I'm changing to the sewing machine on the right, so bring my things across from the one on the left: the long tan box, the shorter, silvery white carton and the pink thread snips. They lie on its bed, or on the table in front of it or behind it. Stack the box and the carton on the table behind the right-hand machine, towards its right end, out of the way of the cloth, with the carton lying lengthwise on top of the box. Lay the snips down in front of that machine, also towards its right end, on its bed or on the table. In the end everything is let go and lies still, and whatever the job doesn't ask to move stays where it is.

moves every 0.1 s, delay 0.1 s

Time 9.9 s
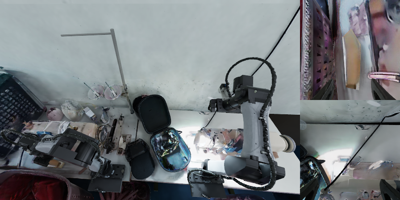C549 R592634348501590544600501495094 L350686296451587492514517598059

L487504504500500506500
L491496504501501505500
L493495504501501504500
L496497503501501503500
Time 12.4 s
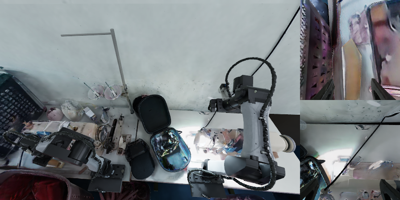C549 R592634348501590544600501495094 L345688297447584491513518598059

hold
hold
hold
L500499500
L499499499500500500500
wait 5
L499514496499500499500
L500530492498500498500
L498540492498500497500
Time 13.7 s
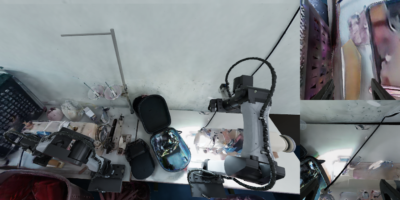C549 R592634348501590544600501495094 L345690297447584491513518597059

L497543492499499497500
L492531496
L490522498
L491512499
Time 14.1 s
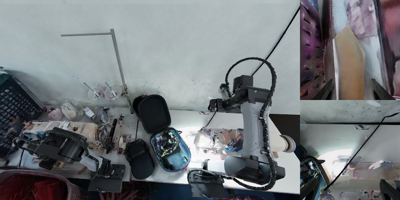C549 R592634348501590544600501495094 L345703295450586490514519597059

L494507498
L497504498
L500504497
L501505497500500499495
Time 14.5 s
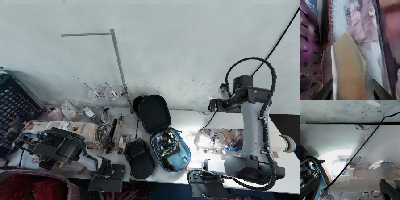C549 R592634348501590544600501495094 L343703295448585490514519597059

L502506497500500498495
L502506497500499498490
L503506497500499498490
L503506497500499498490
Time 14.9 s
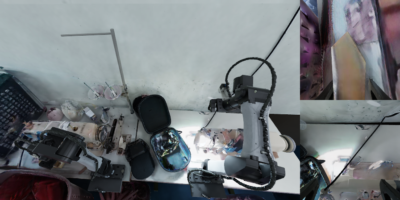C549 R592634348501590544600501495094 L343703295448585491514519597049

L503506497500499498490
L503506497500499498490
L503506497500499498490
L503506497500499498490
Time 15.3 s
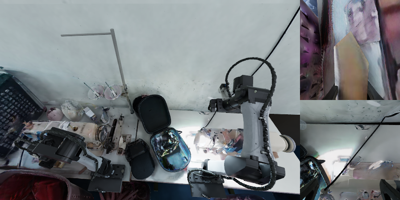C549 R592634348501590544600501495094 L343703295448585491514519597037

L503505497500499498495
L503505497500499498495
L503505498499499498495
L503505498499499498505
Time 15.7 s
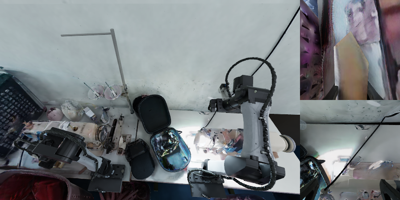C549 R592634348501590544600501495094 L343703295448585491514519597037

L503505498
L504505498
L504505498
L504505498
L504505498
L504505498
L504505498
L509486500
L514468501499499499500
L525445501501500500500
L528425500503501504500
L531413504504503508500
L538414508504504507500
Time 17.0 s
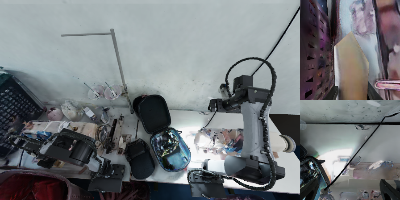C549 R592634348501590544600501495094 L351686294446584491513519597036

L547421513504506505500
L552426516503507503500
L555431517503508503500
L556434517503508503500
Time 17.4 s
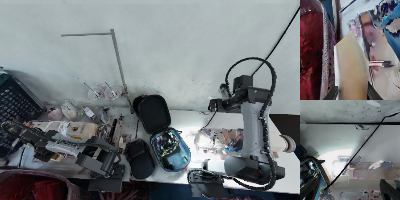C549 R592634348501590544600501495094 L364662300439580500521516596036

L554445516502507502500
L551454516502507502500
L551465521502509500500
L552470524503510499500
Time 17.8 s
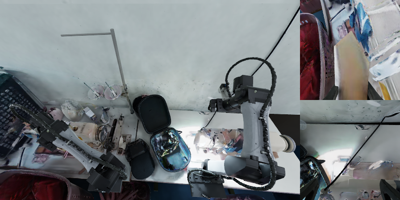C549 R592634348501590544600501495094 L378649308438578509533515593036

L557473532504513498500
L560476536505515498500
L561484536505514497500
L558491533505511496500
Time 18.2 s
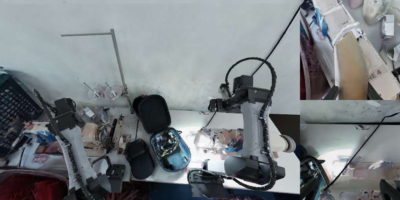C549 R592634348501590544600501495094 L397642324446580527557511582036

L557501532504509496500
L558504533505509496500
L556508531505508496500
L552512529506506496500
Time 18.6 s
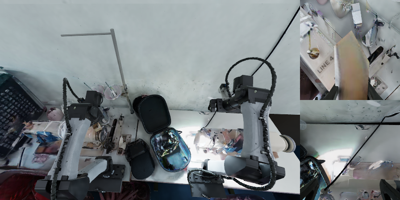C549 R592634348501590544600501495094 L419646338458584534574510567036

L545518525506505497500
L541524523506505498500
L540535522505505499500
L542543522505507499500
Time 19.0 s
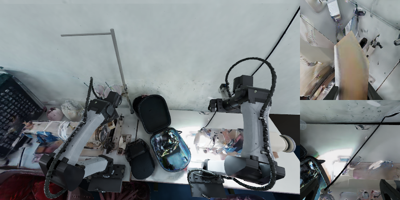C549 R592634348501590544600501495094 L435656346465586537581509557036

L543551521505508498500
L544554521506508498500
L542551521507508497500
L541548521507508496500
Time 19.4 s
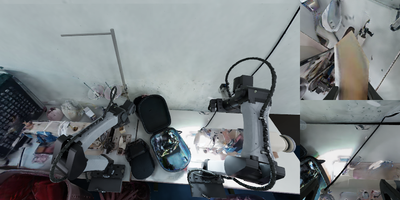C549 R592634348501590544600501495094 L448678350467588536587513547036

L536540520508506496500
L533535518507506496500
L528527516507505496500
L524522514506505497500
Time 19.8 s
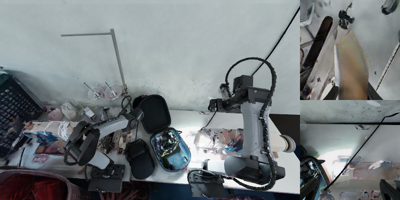C549 R592634348501590544600501495094 L457695353470588538591514540036

L518515512505504498500
L515512510504504499500
L510509508503503499500
L507507505503503500500
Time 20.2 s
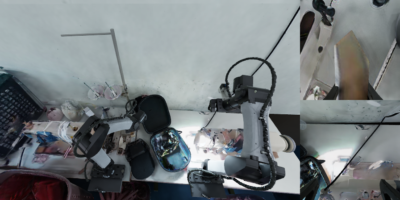C549 R592634348501590544600501495094 L461703356472587540592512537036

L505502503502503500500
L504501501501503501505
L503501500
L502501499
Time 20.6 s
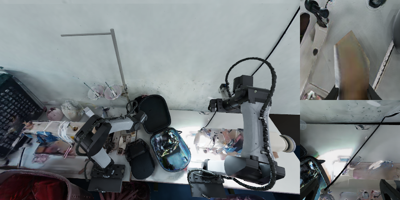C549 R592634348501590544600501495094 L462704357473587542592511537034

L502501499
L502501499
L502501498
L502501498
L502501498499502500534
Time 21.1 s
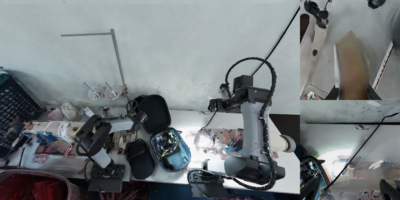C549 R592634348501590544600501495094 L462704357473586543592511536034

L502501498499502500534
L502500498500502501519
L503497498
L503497499
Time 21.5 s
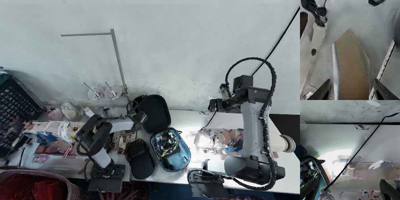C549 R592634348501590544600501495094 L462705357473587542593511536066

L502497499
R481505500499498500477 L494479498503502499500
R463510501498496500477 L487461497505503497500
R441516500497494499488 L479435497508503497500
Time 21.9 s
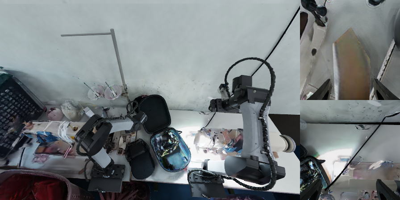C549 R587636348499591542600501499071 L461702356474586543593510535066

R433517500497496499500 L474419499509503498500
R431518499498499498500 L472422500505503501519
R433519501499501498500 L471428501502503503519
R434521502500503498500 L469442503498503504510
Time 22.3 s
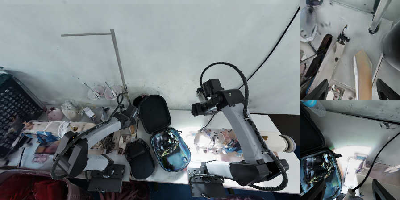C549 R561642346494593537599501515071 L453678359477582553593502537085

R434524504500504498500 L467451502496503504500
R432525504501504498500 L463460503495502502500
R432525504502504498500 L460464504495502500500
R431524503503504498500 L450469505494502498500
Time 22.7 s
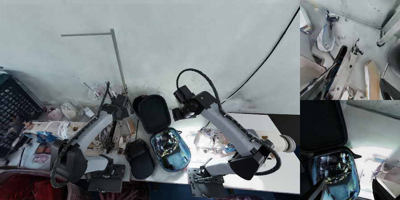C549 R539649344494594534598499520071 L441668361474583549591505540085

R430523504504503498500 L443471506494503497500
R428520504505503499500 L435477507494503496500
R427518505507502501500 L433483508494504495500
R427520504507501501500 L432489509494505494500
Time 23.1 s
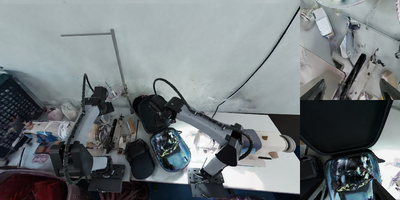C549 R512661341496595532597495525071 L414661363473588539587505549085

R427522503507501501500 L433490510496506493500
R429525505507500501500 L434492512498507493500
R431528506507500501500 L436494513500507493500
R442528509507500501500 L446497515502506494500
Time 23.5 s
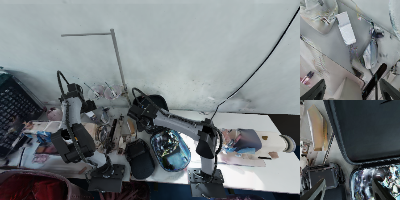C549 R487671340494594535595495529071 L387662364478592532585502553085

R450528512507500501500 L455499517502505494500
R460530518506500501500 L468503520503504495500
R464532522506500501500 L473506522504502496500
R470532523506499500500 L481513523504499496500
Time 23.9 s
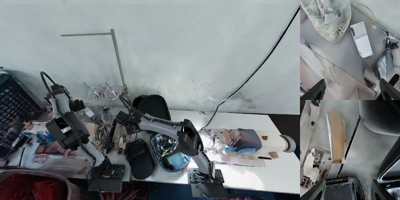C549 R472682342493592537595495531071 L372668368484594530584497554085

R476531523505499500500 L483516527505497496500
R485519518505499500500 L489519532506495497500
R492507513504499500500 L492522534507493497500
R496498509504499500500 L501523537508491498500
